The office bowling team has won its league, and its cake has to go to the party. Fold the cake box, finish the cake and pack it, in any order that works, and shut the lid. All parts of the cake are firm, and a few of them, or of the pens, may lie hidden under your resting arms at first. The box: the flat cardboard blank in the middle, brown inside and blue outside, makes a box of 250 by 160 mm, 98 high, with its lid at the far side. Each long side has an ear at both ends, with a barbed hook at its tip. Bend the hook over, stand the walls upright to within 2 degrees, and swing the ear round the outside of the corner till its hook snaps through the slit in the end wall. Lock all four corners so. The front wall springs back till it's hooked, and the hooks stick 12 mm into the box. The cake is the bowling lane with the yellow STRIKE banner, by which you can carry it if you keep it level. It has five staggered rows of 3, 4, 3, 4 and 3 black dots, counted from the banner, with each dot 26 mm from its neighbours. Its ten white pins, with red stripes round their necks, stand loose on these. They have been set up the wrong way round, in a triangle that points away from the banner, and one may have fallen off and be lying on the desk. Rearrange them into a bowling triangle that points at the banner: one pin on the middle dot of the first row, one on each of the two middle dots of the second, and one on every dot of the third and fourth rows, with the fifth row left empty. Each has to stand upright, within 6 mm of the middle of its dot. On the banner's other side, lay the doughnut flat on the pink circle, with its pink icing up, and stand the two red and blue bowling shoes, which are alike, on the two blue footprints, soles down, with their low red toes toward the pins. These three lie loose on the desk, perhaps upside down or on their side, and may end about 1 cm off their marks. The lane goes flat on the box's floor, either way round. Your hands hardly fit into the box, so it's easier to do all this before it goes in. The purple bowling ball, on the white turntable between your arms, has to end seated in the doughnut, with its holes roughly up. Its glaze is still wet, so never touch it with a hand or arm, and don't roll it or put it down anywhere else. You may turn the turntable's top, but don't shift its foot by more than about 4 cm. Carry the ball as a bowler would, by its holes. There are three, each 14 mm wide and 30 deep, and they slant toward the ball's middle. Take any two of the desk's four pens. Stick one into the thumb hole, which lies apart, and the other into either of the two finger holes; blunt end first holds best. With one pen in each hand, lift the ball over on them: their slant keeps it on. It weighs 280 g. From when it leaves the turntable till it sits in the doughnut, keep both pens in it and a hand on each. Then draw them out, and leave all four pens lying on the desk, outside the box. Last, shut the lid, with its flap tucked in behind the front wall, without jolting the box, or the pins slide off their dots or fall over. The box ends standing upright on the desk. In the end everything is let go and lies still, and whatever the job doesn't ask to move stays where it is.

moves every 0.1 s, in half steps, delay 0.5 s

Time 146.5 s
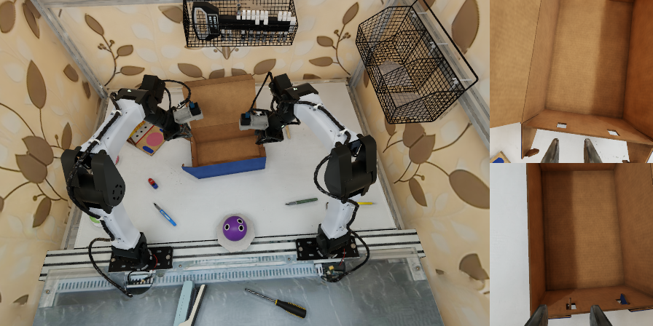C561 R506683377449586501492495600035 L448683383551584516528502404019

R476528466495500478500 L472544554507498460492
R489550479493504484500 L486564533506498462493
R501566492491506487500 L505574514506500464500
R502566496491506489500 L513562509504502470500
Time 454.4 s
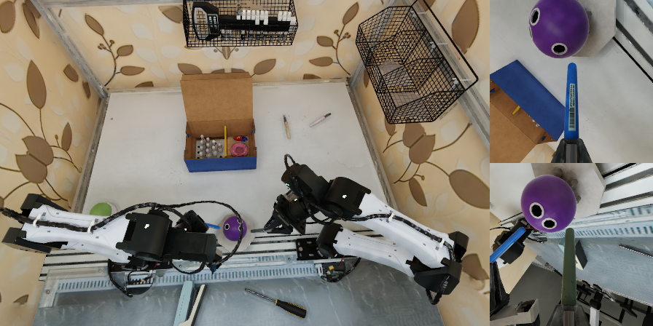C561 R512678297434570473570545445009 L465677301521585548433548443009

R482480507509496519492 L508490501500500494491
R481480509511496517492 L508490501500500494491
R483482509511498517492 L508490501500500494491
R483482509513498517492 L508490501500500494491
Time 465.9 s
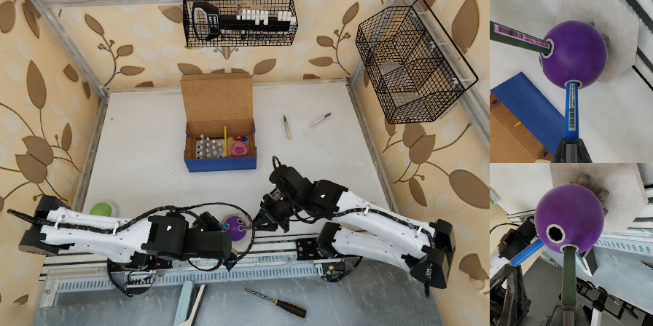C561 R502685301428563471567553448010 L475684303524584548436551443009

L502506500
L502506500
L502506500
L502506500
L502506500
R494502502502498500492 L506502498
R490500499 L510498499
R490500499 L510498499
R490500501 L510498499
R492500501 L510498499
R492500501 L510498499
R492500501 L510498499
R492500501 L510498499
R492500501 L510498499
R492500501 L510498499
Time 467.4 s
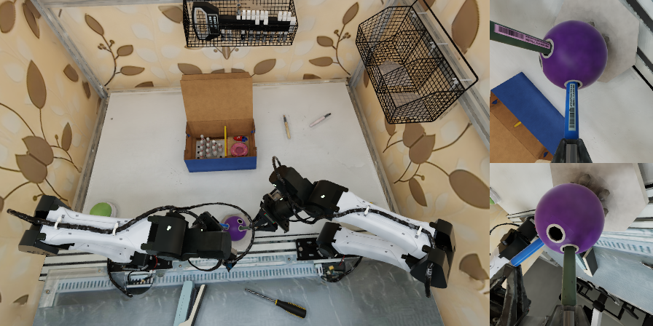C561 R502685300428563471567553448010 L475684303524584548436551443009

R492500501 L510498499
R492500501 L510498499
R492500501 L510498499
R492500501 L510498499
R492500501 L510498499
R492500501 L510498499
R492500501 L510498499
R492500501 L510498499
R492500501 L510498499
R492500501 L510498499
R492500501 L510498499
R492500501 L510498499
R492500501 L510498499
R492500501 L510498499
R492500501 L510498499
R492500501 L510498499
R492500501 L510498499
R492500501 L510498499
R494500502 L508498499
R494500502 L508498499
R494500502 L508498499
R494500502 L508498499
R494500502 L508498499
R494500502 L508498499
R494500502 L508498499
R494500502 L508498499
R494500502 L508498499
R494500502 L508498499
R494500502 L508498499
R494500502 L508498499
R494500502 L508498499
R494500502 L508498499
R494500502 L508498499
R494500502 L508498499
R494500502 L508498499
R494500502 L508498499
R494500502 L508498499
R494500502 L508498499
R494496502 L508494499
R494492502 L506488498
R494492502 L506490498
R494492502 L506490498
R494492502 L506490498
R494492502 L506490498
R494492502 L506490498
R494492502 L506490498
R494492502 L506490498
R494492502 L506490498
R494492502 L506490498498498494491
R494492502 L506490498498498494491
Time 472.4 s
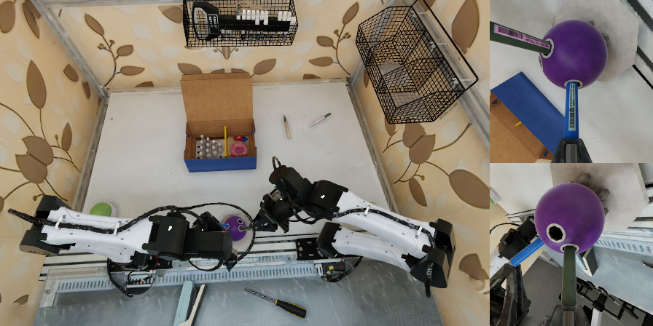C561 R502685300428563471567553448009 L475684303524584548435551443009

R494492502 L506490498498498494491
R494492502 L506490498498498494491
R494492502 L506490498498498494491
R494492502 L506490498498498494491
R494492502 L506492498
R494492502 L506492500
R496492502 L506492500
R496488502 L504488500
R498482502 L504482500
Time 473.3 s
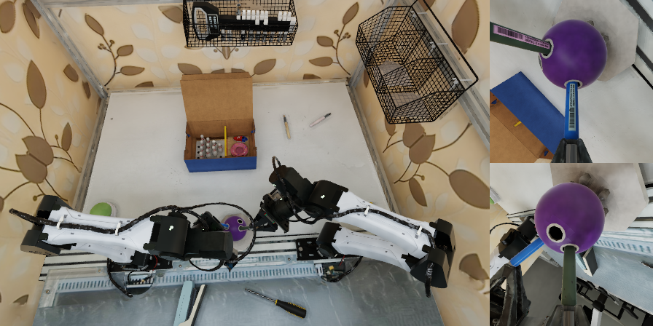C561 R502685300428563471567553448009 L475684303523585548435550443009

R498476502 L504476500
R498470502 L504470500
R498460500 L504466502
R496452502 L504464502
R494456500504496504492 L506470502502500494491
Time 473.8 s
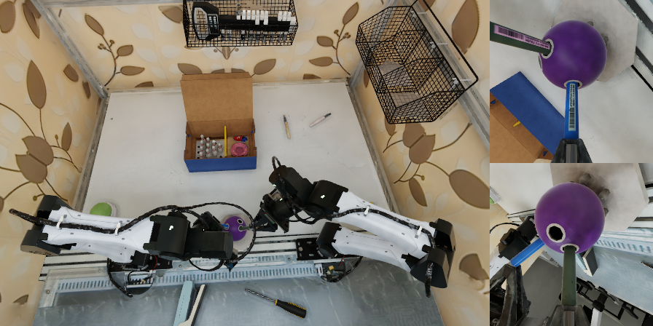C561 R502685300428563471567553448009 L475684303523585548435550442009

R494460502504496506492 L508480503502500494491
R494466502505496508492 L508486503502500494491
R494468502505496508492 L508488505502500494491
R492466503505496510492 L508488505504500494491
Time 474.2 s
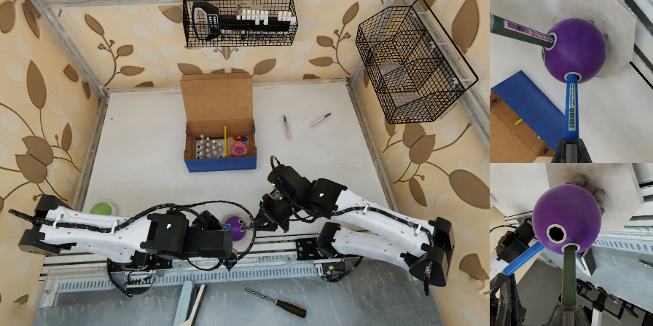C561 R502685300430565470569550447009 L474681302522585547435549442009

R492466503505496510492 L508490505504500494491
R492466503505496510492 L508490505504500494491
R492466503505498510492 L508490505504500494491
R492466503505498510492 L508490505504500494491
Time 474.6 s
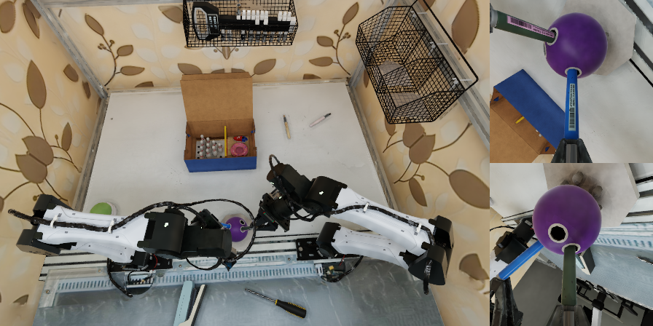C561 R503684300431566469570548447009 L474679302522586547435549442009

R492468503505498510492 L508490505504500494491
R492468503505498510492 L508490505504500494491
R492468503505498510492 L508490505504500494491
R492468503505498510492 L508490505504500494491
R490468503505498510492 L508490507504500494491
R490470503505498510492 L508490505502500494491
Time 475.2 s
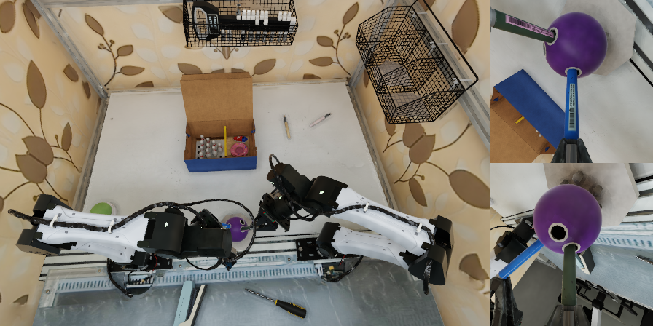C561 R503683300432566469570548447009 L474679302522586547435549442009

R492472503505498510492 L508492505502500494491
R494482502503498508492 L506494500
R494488502504498506492 L504496498500500496491
R496494502502498504492 L504496498498500498491
R498496500 L502498498
R498496500 L502498498
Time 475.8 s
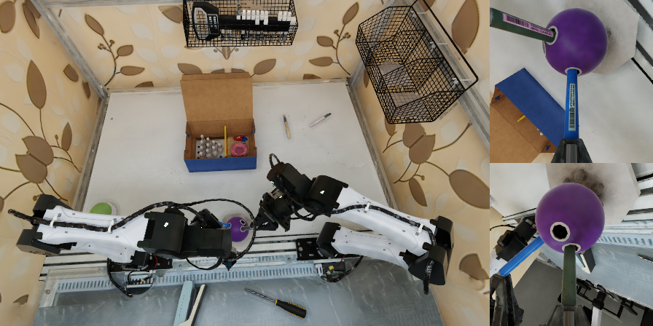C561 R503682300432566469570548447009 L474679303522585548435549442009

R496496500
R496496502
R496496502
R496496500
R496496500
R496496502
R496496502
R496496502
R496496500
R496496500
R496496500
R498502500500500502492
R500506500500500500492 L500502496498502500491
R500506500
R500506500
R500506500
R500506500
R500504500
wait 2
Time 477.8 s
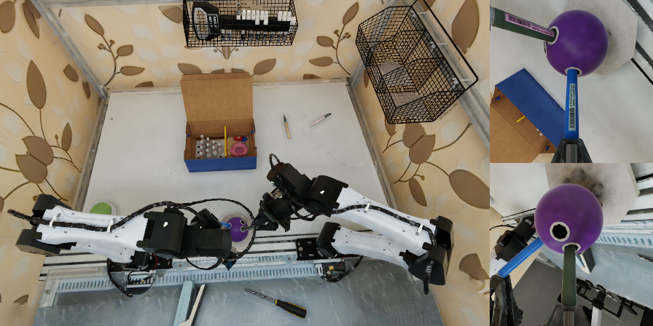C561 R503683300432566469570548447009 L474679303523585547435549442009

hold
R498500500 L500502500
L502504502
R498500502 L504506502
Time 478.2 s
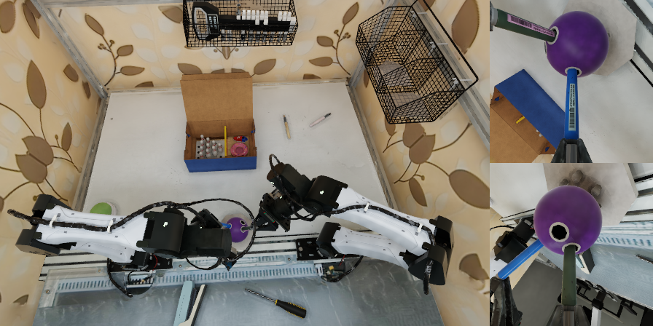C561 R503683300432566469570548447009 L474679302523586547435549442009

L504506502
R496500502 L506508502
R496500502 L508510503
R494500504 L508510503
R494500504 L510512503
R494500504 L512514503
R494498504 L512514503
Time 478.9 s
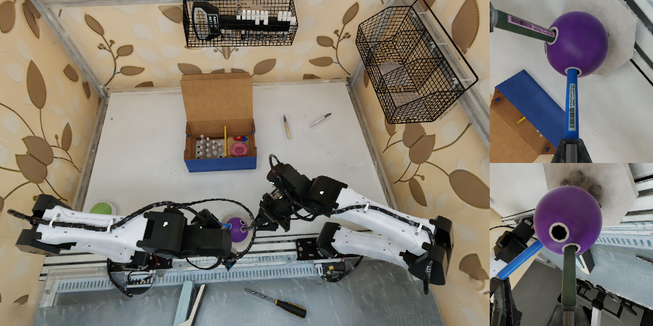C561 R503683300432566469570548447009 L474679302523585547435549442009

R492498503 L514516503
R492498505 L516518503
R494496504 L516516503
R494496504 L516516503
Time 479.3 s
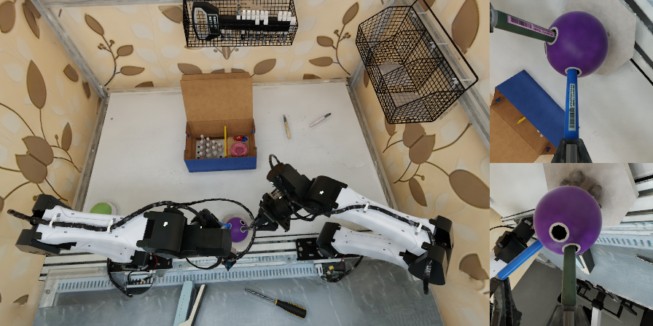C561 R503683300432566469570548447009 L474679302523586546434549443009

R496496504 L516516503
R496496504 L516516503
R496496504 L516516501
R496496502 L516516501
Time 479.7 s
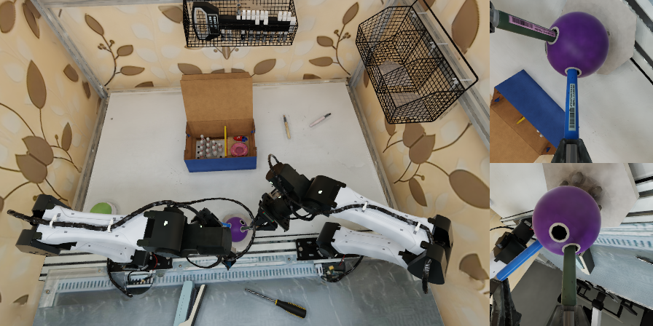C561 R503684300432567469570547447009 L474679303522586546434548442009

R496496502 L516516501
R496496502 L516516503
R496496504 L516516503
R496496504 L514512501
R496496502 L512510501
R496494502 L512508501
R496494502 L512508501
R496494502 L512508501
R496494502 L512508501
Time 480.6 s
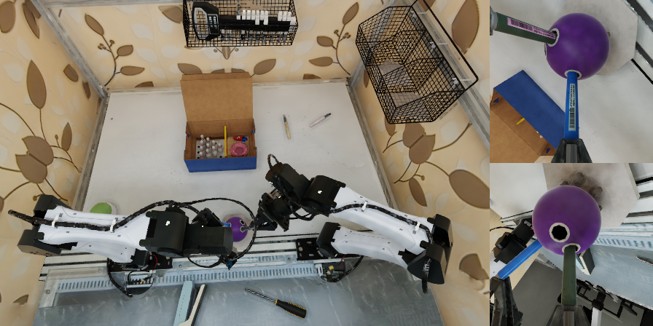C561 R502684300432567469570547447009 L475680303522586546434548442009

R496494502 L512508501
R496494502 L512508501
R496494502 L510504501
R496494502 L508502501
R496494502 L506500500
R496494502 L506500500
R496494502 L506500500
R496494502 L506500500
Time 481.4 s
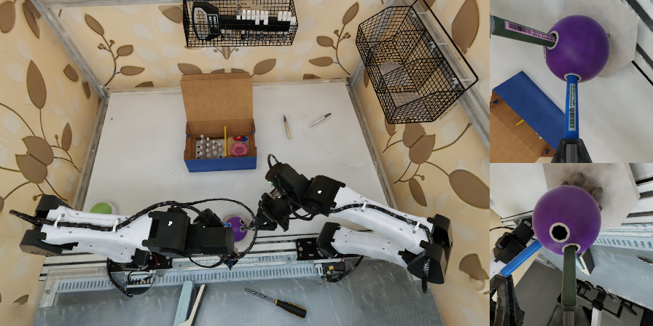C561 R502684300432567469570547447009 L475681303522586546434548442009

R496494502 L506500500
R498494502 L506500500
R498494502 L506498500
R498494502 L506498500
R498494502 L506498500
R496494502 L506500500
R496492502 L508502501
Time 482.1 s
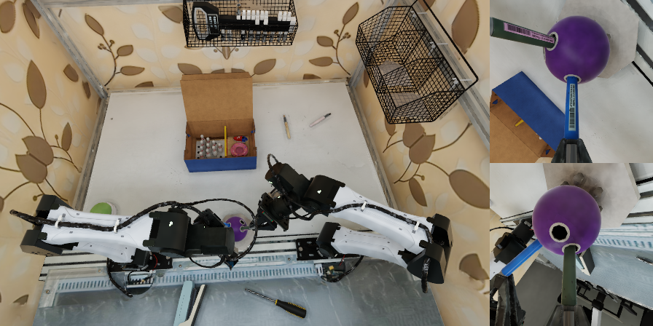C561 R502684300432567469571547447009 L475681303522586546434548442009

R494492502 L508504501
R494490502 L508504499
R494490500 L508502499
R496490500 L508500499
R496488500 L508498499
R496488500 L508498499
R496488500 L506498498
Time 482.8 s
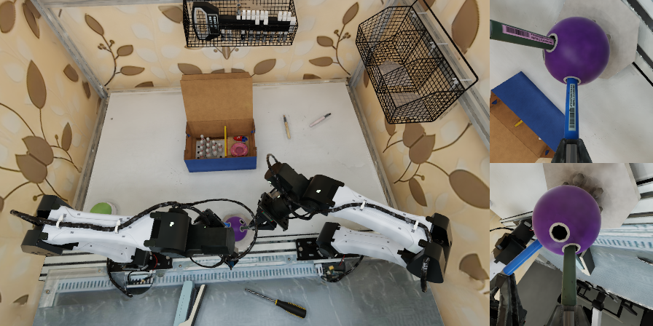C561 R502684301433567469571547447009 L476682303522586547434548442009

R496488500 L506498498
R496488500 L506498498
R496490500 L506498498
R496490500 L506498498
R494490500 L504498498
R494490500 L504498498
R494490500 L504498498
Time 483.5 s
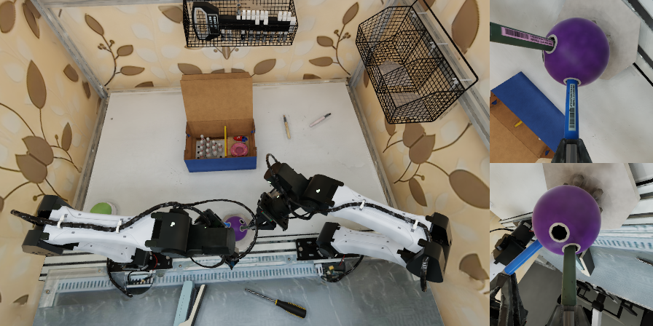C561 R502684301433567469571546447009 L476683303522586547434548442009

R494490500 L504498498
R494490500 L504498498
R494492500 L504498498
R496492500 L504498498
R496492500 L504498498
R494492500 L504498498
R496492500 L504498498
R496492500 L504498498
R496492500 L504498498
R496492500 L504498498
R496492500 L504498498
R496490500 L504494498
R496486500 L504492500
R496484500 L504490500
R496482500 L502486500
R496484500 L502484500
R496484500 L500482500
R496482500 L500480500
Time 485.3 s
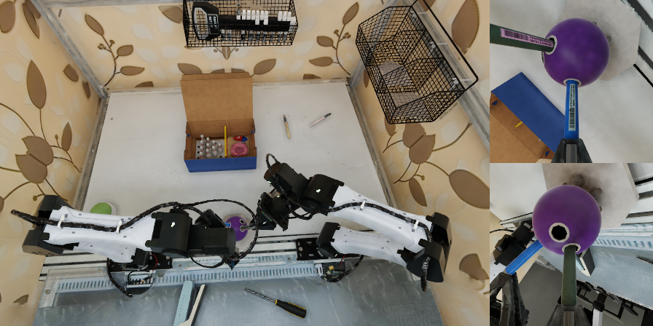C561 R502684301433568469571546446009 L476683303522586547434548442009

R496482500 L498478500
R494482502 L498478502
R494480502502500506492 L496478502
R494480502502500506492 L496478502
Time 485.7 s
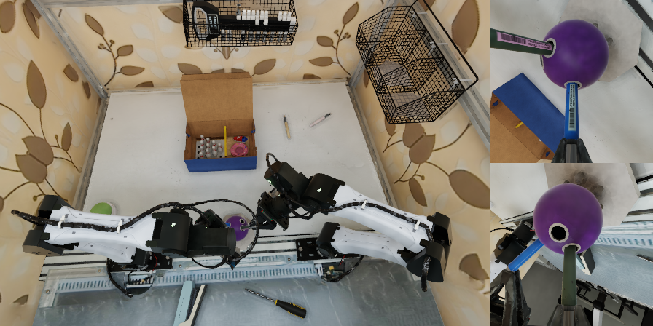C561 R502683301433568469571546446009 L477683303522586547434549442009

R494480502502500506492 L496476502
R494482502502498506492 L496480502
R494486502502498506492 L496482502
R494488502502498506492 L496484502
